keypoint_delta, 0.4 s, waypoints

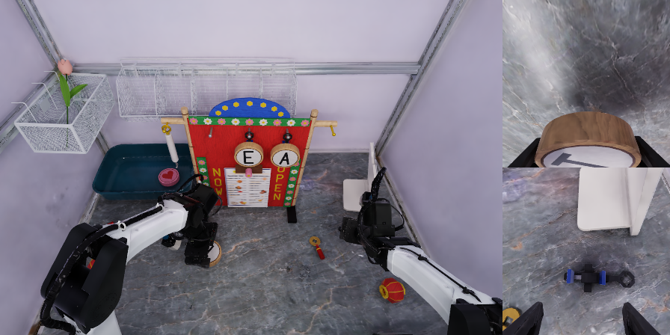R 339 729 407, 13 75 65, 98 0 -21, 67. L -117 766 338, 17 98 -2, 11 0 99, 78. Camera 817, 1 75 67, 100 -2 0

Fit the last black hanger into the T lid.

R500509499506499501496501500 L500501500498499486501498512
